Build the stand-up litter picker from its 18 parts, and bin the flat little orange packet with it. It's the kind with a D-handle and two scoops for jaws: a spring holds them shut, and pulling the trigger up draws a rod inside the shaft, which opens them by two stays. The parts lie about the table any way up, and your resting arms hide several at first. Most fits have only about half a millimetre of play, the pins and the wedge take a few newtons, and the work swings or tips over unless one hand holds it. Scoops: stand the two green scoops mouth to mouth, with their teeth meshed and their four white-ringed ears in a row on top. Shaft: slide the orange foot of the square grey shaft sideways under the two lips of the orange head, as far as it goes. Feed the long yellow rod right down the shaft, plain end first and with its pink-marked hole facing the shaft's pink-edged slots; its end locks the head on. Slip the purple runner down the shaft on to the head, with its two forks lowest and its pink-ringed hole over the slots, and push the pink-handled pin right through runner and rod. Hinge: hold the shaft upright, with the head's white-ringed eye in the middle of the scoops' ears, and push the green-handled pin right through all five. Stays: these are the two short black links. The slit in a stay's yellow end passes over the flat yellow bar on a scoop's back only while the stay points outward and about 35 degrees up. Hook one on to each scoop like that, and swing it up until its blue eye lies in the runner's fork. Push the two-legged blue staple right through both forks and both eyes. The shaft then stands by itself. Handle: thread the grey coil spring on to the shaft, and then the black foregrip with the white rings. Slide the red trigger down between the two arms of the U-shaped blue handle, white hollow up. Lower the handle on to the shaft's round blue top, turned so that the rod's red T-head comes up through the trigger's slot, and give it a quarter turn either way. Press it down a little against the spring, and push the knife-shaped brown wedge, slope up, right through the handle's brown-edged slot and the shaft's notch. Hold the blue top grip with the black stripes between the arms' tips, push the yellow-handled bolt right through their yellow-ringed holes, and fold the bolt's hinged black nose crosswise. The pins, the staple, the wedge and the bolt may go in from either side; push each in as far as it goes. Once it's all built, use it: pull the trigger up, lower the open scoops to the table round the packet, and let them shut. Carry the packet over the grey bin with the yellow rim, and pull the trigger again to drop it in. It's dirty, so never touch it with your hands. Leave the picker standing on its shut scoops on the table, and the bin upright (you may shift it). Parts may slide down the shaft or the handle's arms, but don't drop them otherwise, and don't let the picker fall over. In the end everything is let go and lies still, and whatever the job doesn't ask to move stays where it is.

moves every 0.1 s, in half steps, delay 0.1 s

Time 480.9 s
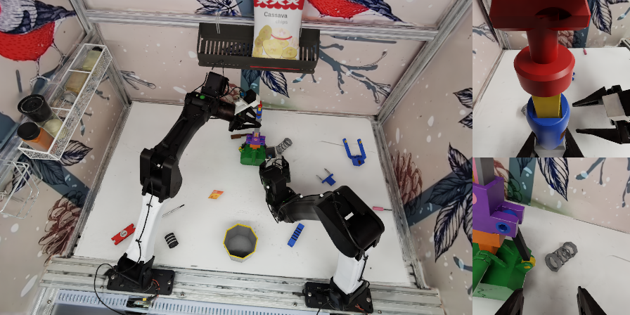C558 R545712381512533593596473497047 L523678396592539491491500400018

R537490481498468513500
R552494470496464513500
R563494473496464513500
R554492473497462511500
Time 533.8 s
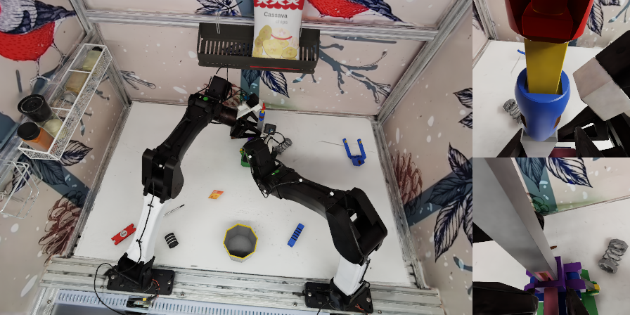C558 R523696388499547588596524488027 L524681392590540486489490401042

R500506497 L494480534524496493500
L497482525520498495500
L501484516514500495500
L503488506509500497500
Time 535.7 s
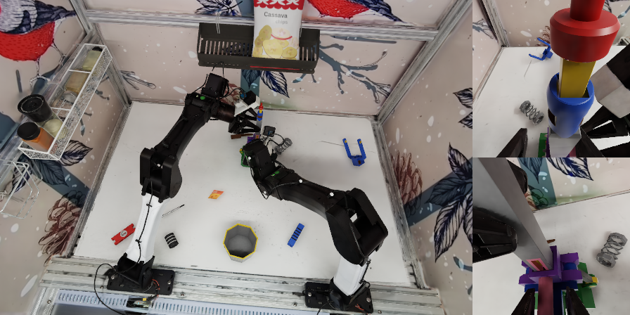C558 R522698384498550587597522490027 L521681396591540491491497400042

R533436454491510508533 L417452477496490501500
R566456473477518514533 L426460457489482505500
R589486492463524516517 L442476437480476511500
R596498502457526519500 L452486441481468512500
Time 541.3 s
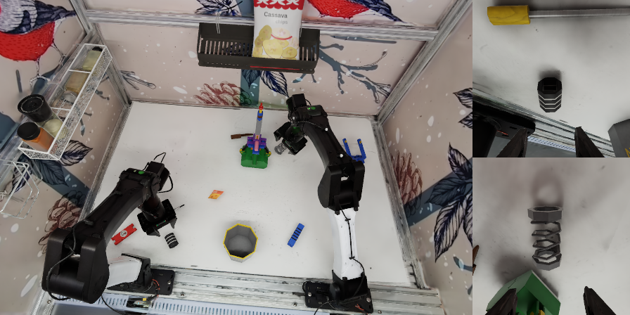C558 R550718399482597519567526430059 L446715314515596476585500553042

R497506503 L501510499
R494514506 L501520499
R493522507500498500500 L500530500
R491532508 L503534506504498499500
R491540508499496499500 L504534510507498499500
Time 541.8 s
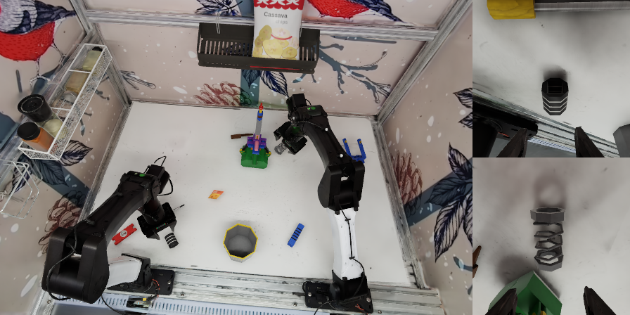C558 R550718399482596520567527431059 L446719312514596474585502553042

R491550508 L507536513507500499500
R491558508496496499500 L508536514507500499500
R491568505494496500500 L510536513
R491578503493496498500 L508536511
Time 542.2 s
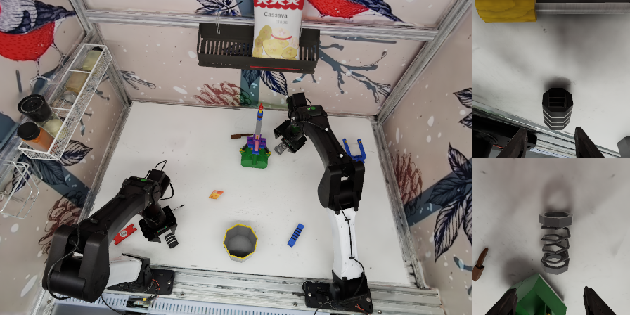C558 R549718402481595524566530432059 L446724311514596475584502555042

R492584500490496498500 L510536510
R492584494489496497500 L510526513
R493584493486496497500 L510524513
R492580491486496497500 L508522511
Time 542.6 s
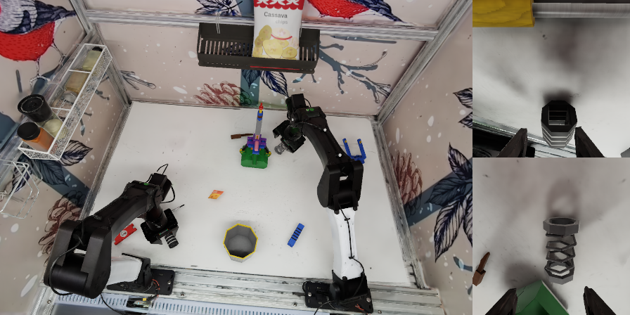C558 R549720403481595525566531432059 L446728311515596476583501555042

R492580491487496496500 L508524506
R490570493489496497500 L506522503
R489564494492496497500 L506520506
R489566494490496498500 L508520509
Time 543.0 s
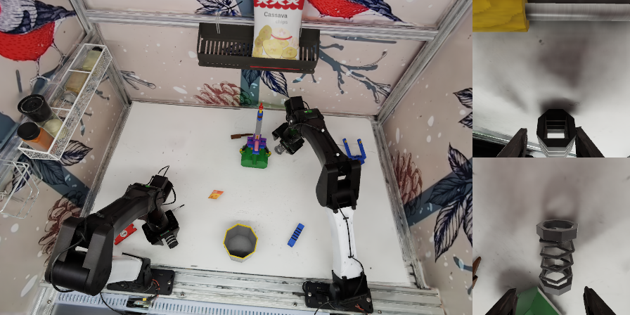C558 R549723403481595523566530432059 L446730311515596476583501555042

R487570493490496498500 L507520507
R487570490489496497500 L507514507
R489566488489496497500 L507508510
R490562487489496497500 L507506510
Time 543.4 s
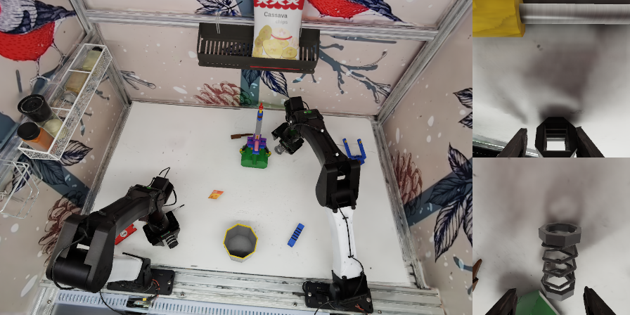C558 R549724404481595524566531432059 L446732311515596477583501555042

R490562487489496497500 L507506507
R490562487489496497500 L506506506
R489562486489496497500 L506504506
R490556484489496497500 L503502503
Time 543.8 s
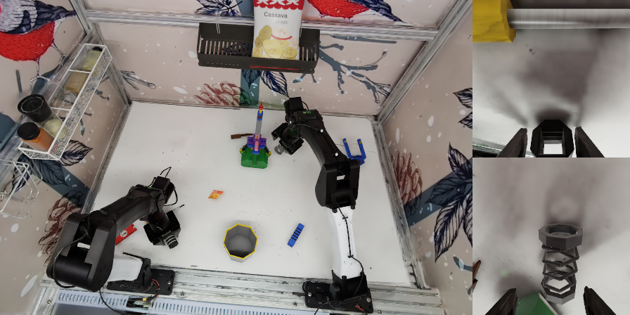C558 R548727404481596523567530432059 L447733312515596477584500555042

R495538486493498498500
R499514493
hold
R503494503
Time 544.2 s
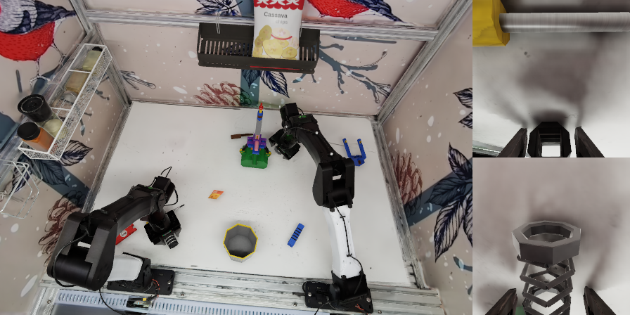C558 R547733402482597519568526431059 L447733312515596478584500554042

R503494503
R501496501
R501496501
R503496503
R503496503
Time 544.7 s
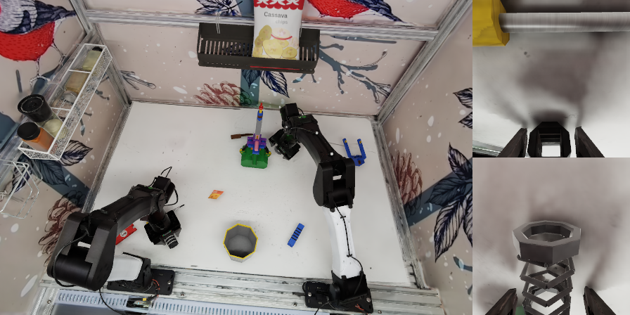C558 R547733402482596519568527431059 L447733312515596478584500554042

R501496501
R501496501
R501496501
R501496501500500500460 L500500500499500499460
R501496501500500500460 L500500500499500499460
R501496501500500500460 L500500500499500499469
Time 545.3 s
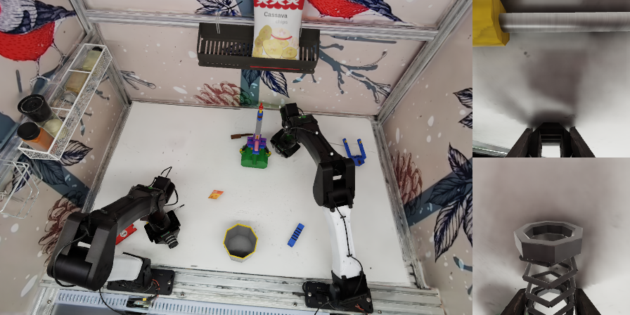C558 R547733402481596519568527432039 L447733312515596478584500554031

R500496500500500500462 L500500500500500500469
R500496500500500500462 L500500500500500500469
R500496500500500500462
hold
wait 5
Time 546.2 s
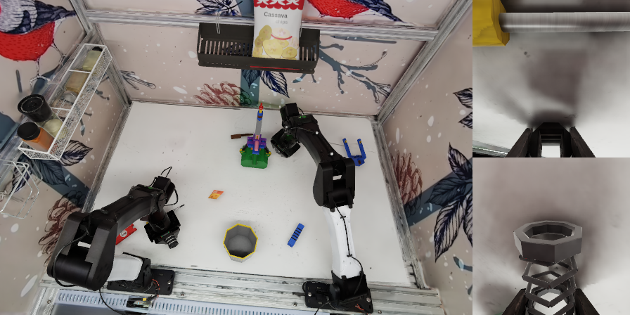C558 R547732402481596519568527432039 L447733312515596478584500554031

hold
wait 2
R500472500 L500470500
R500442500 L499440501
R497416494504498499490 L501414513510506499490
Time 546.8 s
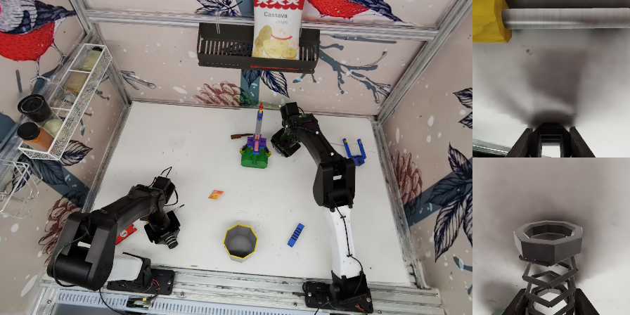C558 R547728403481596520568528432039 L447731311514596476584501554031

R495412483509496497490 L505402526523514498490
R492418460513492493490 L508412528530522496490
R484402452526490492490 L506426530534526498490
R475382457540486489490 L508434537540530498490
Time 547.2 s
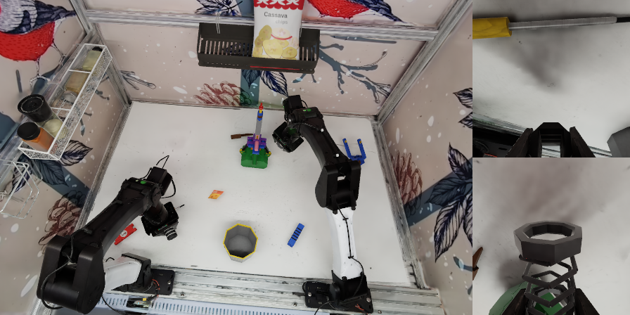C558 R547718397482596522570528434039 L449717316516598490587490548031

R471370473553486491490 L509434547545532498490
R475378485555488491490 L510436551547530497490
R480394488553490491490 L510440551544528497490
R486408491547492491490 L510446548541524497490
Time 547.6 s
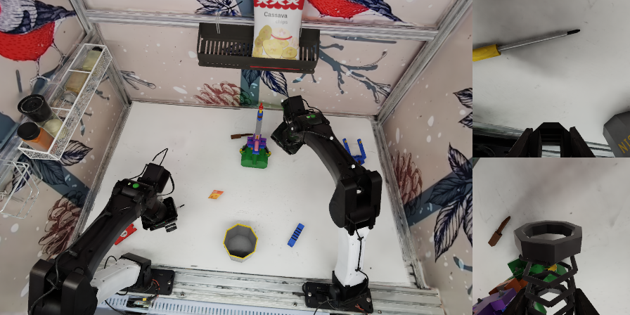C558 R542699390482590540575539447039 L449710321518598506592481533031

R486412488544492491490 L512444550541524497490
R483408486544492491490 L512442553544524497490
R483406483544492491490 L513438557545524495490
R485402481545492492490 L513436557545524495490
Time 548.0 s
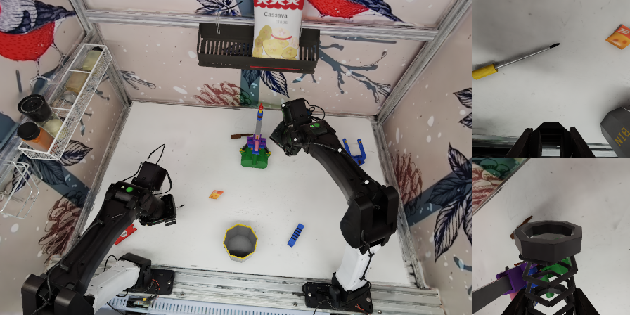C558 R540688385482582554580544459039 L450705324520596517595477521031

R486400480545492492490 L514434558547524494490
R488406481543494492490 L514434558547522494490
R486404480543494492490 L516432560548522492490
R485404478545494492490 L517428561550522494490
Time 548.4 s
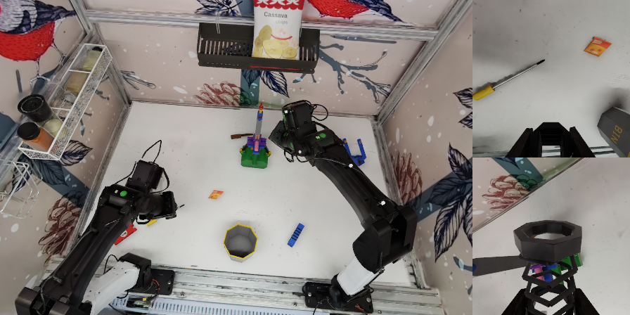C558 R537674381481572567583548472039 L451699329524593528596474507031

R486408477543494492490 L516426563550522494490
R485404476544494494490 L519422563551524493490
R486400477544494494490 L519418563553524491490
R488404476544494494490 L519418560551524490490
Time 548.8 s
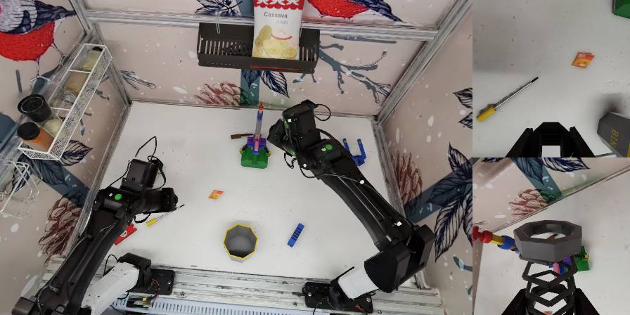C558 R534661375479560577586549485039 L452694334528588539596473493031

R489404474544494494490 L521414560553524488490
R488402473544494494490 L521410560554526490490
R488404473543496495490 L523410558554526490490
R486402474545496495490 L521406560555526491490
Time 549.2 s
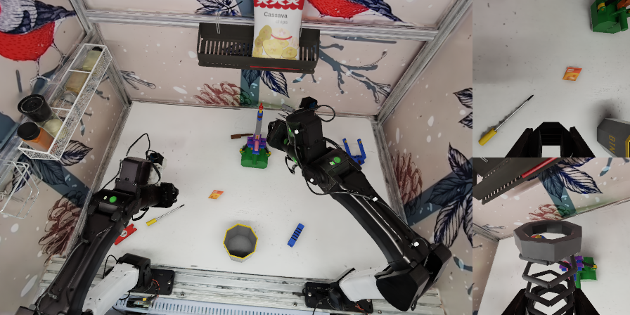C558 R531648370476547585588547499039 L453689339535580549594472480031

R488400473545496495490 L521402560558528491490
R489406474543496495490 L521404557557526490490
R487424501545498490490 L524394560562530490490
R485442525548500484490 L526386561567532491490
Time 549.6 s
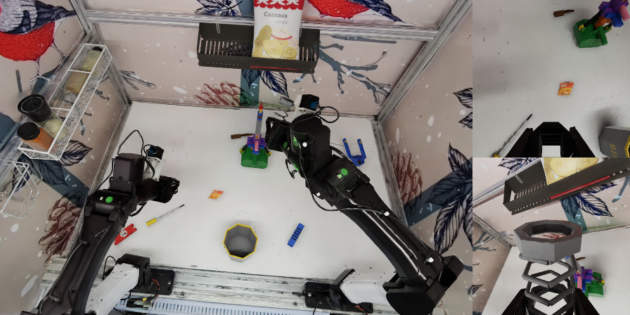C558 R528636365472532591590543512039 L455683344542571557590473467031

R485476556544504477490 L524386560567532491490
R483500575542506474490 L524388557567532491490
R483514580537508475490 L523394553561530491490
R486522583534508475490 L523396550560530493490
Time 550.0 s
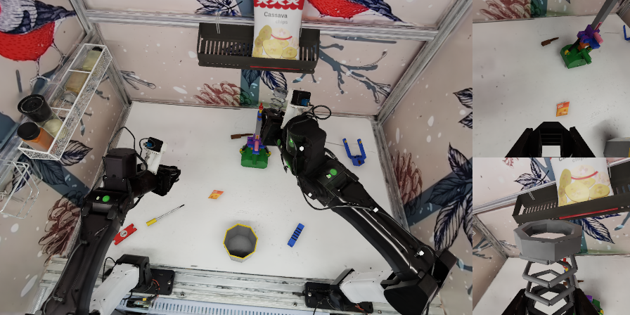C558 R524637374475521595594527519039 L456675351552557564585478451031

R491516586536510477490 L522398546559530496490
R494506581536510480490 L520398541559528496490
R494506572536508482490 L519396540559528496490
R495504561531508484490 L516398537558526494490
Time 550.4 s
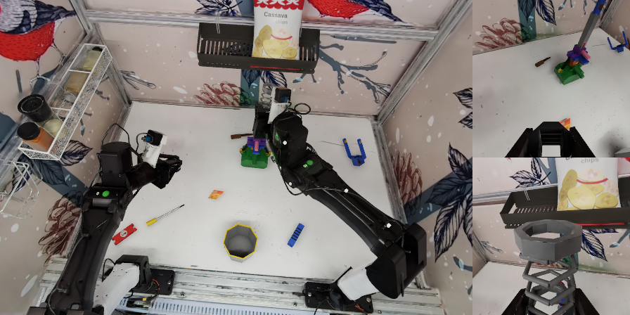C558 R522643386480513597598511519039 L458669356560546566578484440031

R498500549530508488490 L515404533554524495490
R498496541526506489490 L515406527551522495490
R502490528521506496490 L512416519545518498490
R505494517517504500490 L510426513538512499490
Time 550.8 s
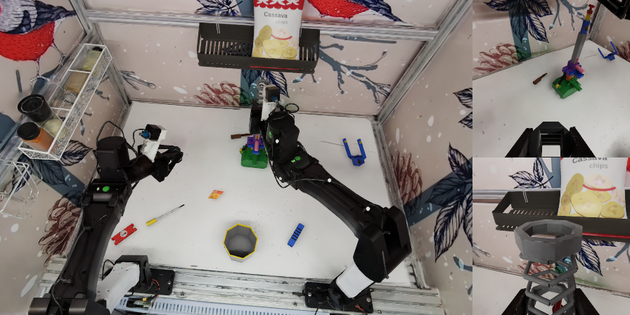C558 R521647393482507598598501518039 L460664360566536566573490432031

R505498511514504503490 L507434510533508499490
R504506507511504503490 L505440509528506501490
R504518507508504503490 L504442507525506501490
R503526509507504502490 L504444507525506501490
